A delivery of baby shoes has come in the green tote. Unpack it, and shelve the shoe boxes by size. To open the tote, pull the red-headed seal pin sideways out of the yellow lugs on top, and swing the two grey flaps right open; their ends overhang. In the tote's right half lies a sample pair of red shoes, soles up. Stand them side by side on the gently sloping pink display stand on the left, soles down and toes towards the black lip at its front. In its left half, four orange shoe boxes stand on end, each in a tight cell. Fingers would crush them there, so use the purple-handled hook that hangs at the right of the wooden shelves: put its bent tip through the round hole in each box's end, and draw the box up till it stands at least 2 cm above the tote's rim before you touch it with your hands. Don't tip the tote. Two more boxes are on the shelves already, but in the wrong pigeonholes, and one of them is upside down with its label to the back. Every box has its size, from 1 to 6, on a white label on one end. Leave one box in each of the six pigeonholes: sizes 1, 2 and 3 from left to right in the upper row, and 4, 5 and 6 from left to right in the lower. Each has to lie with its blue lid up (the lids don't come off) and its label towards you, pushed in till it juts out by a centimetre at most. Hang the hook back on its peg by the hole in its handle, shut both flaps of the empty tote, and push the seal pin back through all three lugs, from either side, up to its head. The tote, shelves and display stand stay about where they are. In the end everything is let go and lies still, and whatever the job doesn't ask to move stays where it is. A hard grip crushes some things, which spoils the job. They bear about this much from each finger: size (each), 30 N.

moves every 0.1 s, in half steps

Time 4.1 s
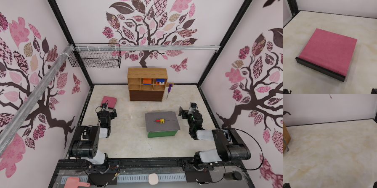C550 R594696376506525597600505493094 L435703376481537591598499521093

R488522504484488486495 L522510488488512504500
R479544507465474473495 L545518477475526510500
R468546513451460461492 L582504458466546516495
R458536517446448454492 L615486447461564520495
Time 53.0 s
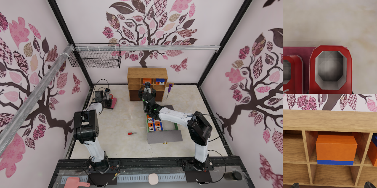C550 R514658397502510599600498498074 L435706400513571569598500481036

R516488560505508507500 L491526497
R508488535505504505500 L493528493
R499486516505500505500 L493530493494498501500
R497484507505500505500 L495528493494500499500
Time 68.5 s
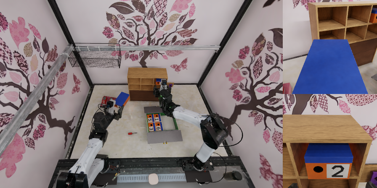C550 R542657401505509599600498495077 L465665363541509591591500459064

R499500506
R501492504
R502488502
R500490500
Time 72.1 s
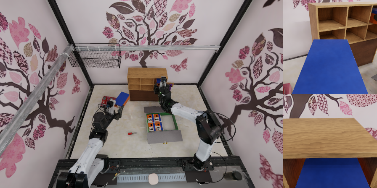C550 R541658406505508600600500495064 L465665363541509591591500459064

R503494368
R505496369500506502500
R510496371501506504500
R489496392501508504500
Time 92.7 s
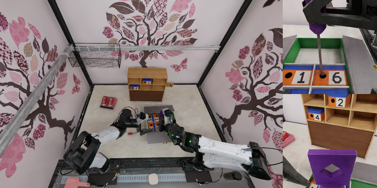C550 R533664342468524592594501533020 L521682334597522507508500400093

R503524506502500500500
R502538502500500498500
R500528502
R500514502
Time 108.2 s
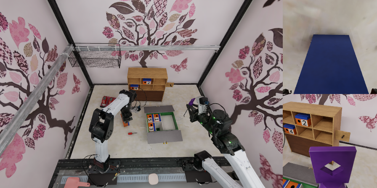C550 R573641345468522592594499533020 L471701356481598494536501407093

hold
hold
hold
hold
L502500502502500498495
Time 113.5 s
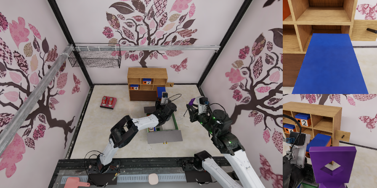C550 R573641345468522592594499533020 L543675385502521598600499498064

L496498503
L496500503
L496502501
L498504500
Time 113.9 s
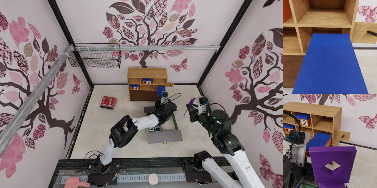C550 R573641345468522592594499533020 L543674385502520598600498499064

L498506498
L498506498
L500506498
L500506498
L500504498
hold
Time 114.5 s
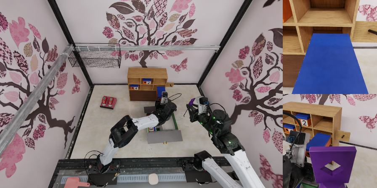C550 R573641345468522592594499533020 L543674385501521598600499499064

hold
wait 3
L493500507
L484500513502496500500
L477500518
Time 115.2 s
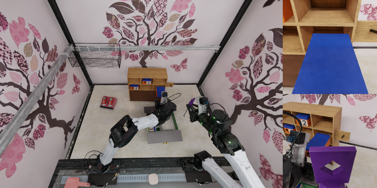C550 R573641345468522592594499533020 L542675386500521598600500500064

L473500521502494498500
L480500515
L489502506
L503504520498504502500
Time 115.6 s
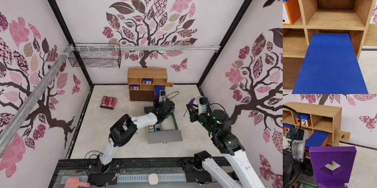C550 R573641345468522592594499533020 L539674388498521598600499502064

L510506537498508502500
L513504571496512503500
L515502595496514503500
L515498597498514502500
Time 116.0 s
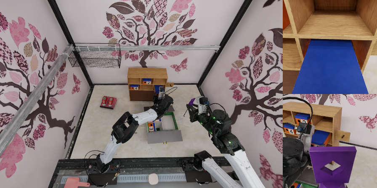C550 R573641345468522592594499533020 L539675400498521598600499502064

L516498589498512502500
L517504566498512502500
L518504552498512500500
L516506536498510500500
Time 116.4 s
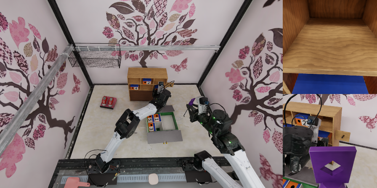C550 R573641345468522592594499533020 L539676411499521598600499501064

L513504530500506500500
L511502518
L509500509500506500500
L509498503500506500500
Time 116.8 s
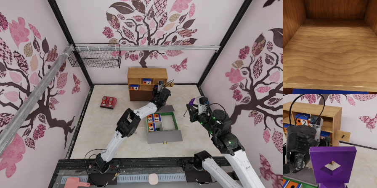C550 R573641345468522592594499533020 L540676414499521598600499501064

L509498503500506500500
L509498503500506500500
L509498503500506500500
L507498503500506500500
L505498503
L502498502
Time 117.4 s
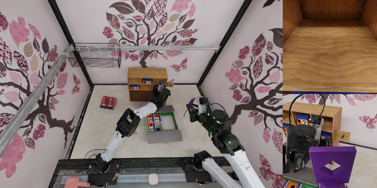C550 R573641345468522592594499533020 L540676414501521598600499499064

hold
hold
L502498500500500498514
L502498500500500498508
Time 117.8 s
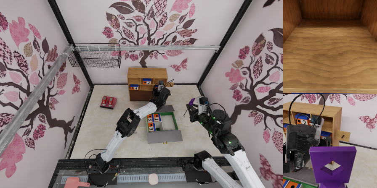C550 R573641345468522592594499533020 L541676414502521598600499498071

hold
L500504498
L498506498
L498506498
L498506498
L499502482502498498500
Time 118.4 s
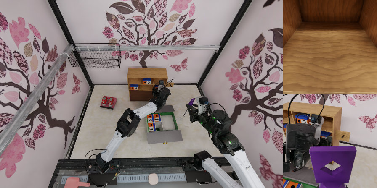C550 R573641345468523592594499533020 L541675414502521598600499498072

L499498466
L498494439
L498470421
L500460389498514500500
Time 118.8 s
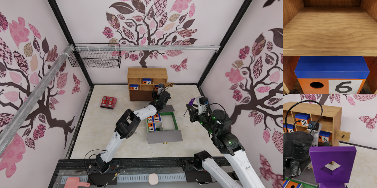C550 R573641345468523592594499533020 L540680407503523597600501497072

L501456368496526503500
R492496515500506502500 L478456364489550508506
R484492529503512506500 L465456372485570510506
R448496545503514508500 L451466374483584511509
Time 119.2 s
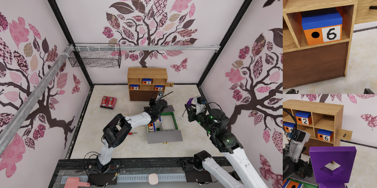C550 R571642346468524592594499533020 L538680387519532593597506478077

R422496555506516509500 L448476377483592511505
R398500545508516511500 L451488370487596506508
R392500535508518513500 L457494361490602504505
R392496511512520514500 L456500353496604499508
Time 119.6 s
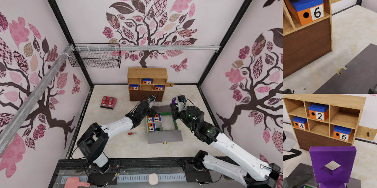C550 R548650352467530590594498535020 L523678368556542572577504437088

R396492496515520516500 L456500349499606492505
R399488476517518520500 L451496346504606485500
R401490463517516520500 L450492342509606478500
R419496460515514520500 L447492344514600471500
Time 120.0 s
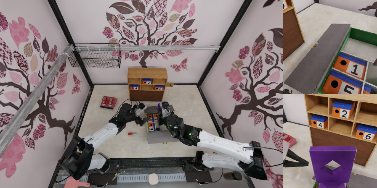C550 R528655346466526590593497536020 L512679351583537541545499410092

R435500462513512518500 L443494349517594467500
R466510479509512517500 L464496376515576469500
R484526490506510513500 L485494403514558471500
R500536500503508508500 L516496435511540480500
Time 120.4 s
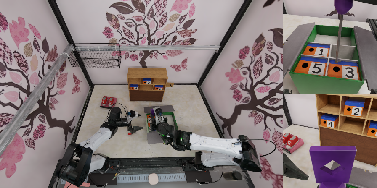C550 R520660341466522591594499535020 L505681337596525515517498401092

R502538502503506504500 L533504456508524489500
R500518502503504506500 L530504473505516495500
R500504502503504506500 L517500481504510497500
R500492500503504508500 L503498491
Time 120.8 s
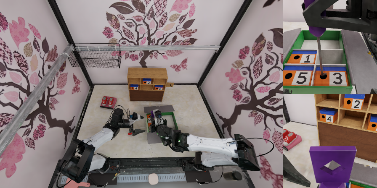C550 R520664341467522592594498534020 L509682334597522508508500400092

R500492500503504506500 L501498492
R502494500 L501498492
R502496500 L499500492
L499500492
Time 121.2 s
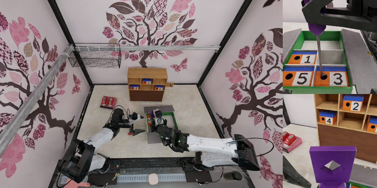C550 R520664341467521592594499534020 L509682334597522508508500400092

L499500492
L499500492
L501498494
L501496496
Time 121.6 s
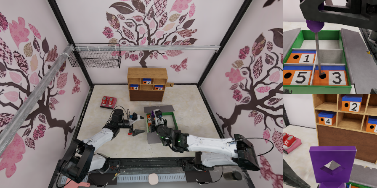C550 R520663341468520593595500532020 L509682333597522507508500400092

L501496496
L500498498
hold
hold
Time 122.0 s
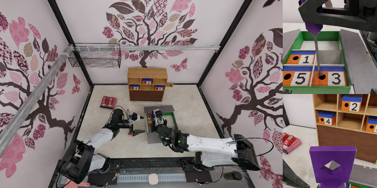C550 R521663341468520593595500532020 L509682333597521507507500400092

hold
R500506502
R501510504498500502500
R501514506
R499516506
R499518504498500500500
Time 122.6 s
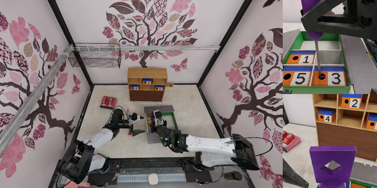C550 R521666341468521592595500532020 L509682333597521507507500400092

R498520502
R500512502
R501506504
R504498497
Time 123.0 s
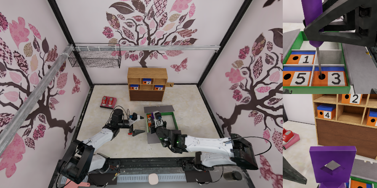C550 R521669341469522592595499532020 L509682333597521507507500400092

R505496491498500502500
R506496485
R505492483500498502500
R506492487
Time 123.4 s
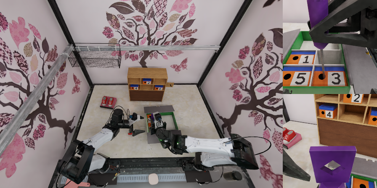C550 R520669339468522592594500533020 L509682333597521507507500400092

R509492494
R510488498499500496500
R512484502499500494500
R512464502499500492500
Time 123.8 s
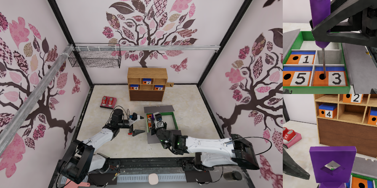C550 R521669339468522592594500533020 L509682333597521507507500400092

R511446502499500492500
R507420503
R507404503
R507408503500500502500
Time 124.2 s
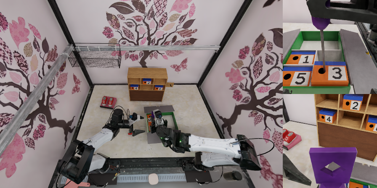C550 R520660339468524592594498533020 L509682333597521507507500400092

R507414503503500506500
R509442503503500506500
R509460503
R509466503
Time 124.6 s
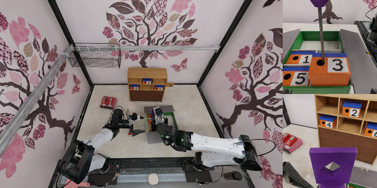C550 R520656339468524592594498533020 L509682333597521507507500400092

R509464503
R509464503503500506500
R507464503503500506500
R505474503
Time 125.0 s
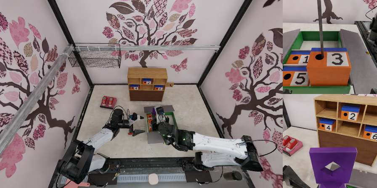C550 R521653339468523592594499533020 L509682333597521507507500400092

R500488502
hold
R498506500
R498504500
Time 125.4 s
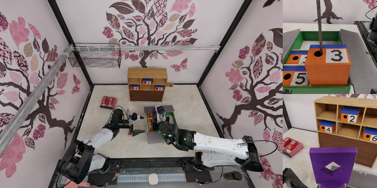C550 R521651339468522592594500533020 L509682333597521507507500400092

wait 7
L520500509500496498500
L539500518500492498500
L562504522498492498500
L573504525497490496500
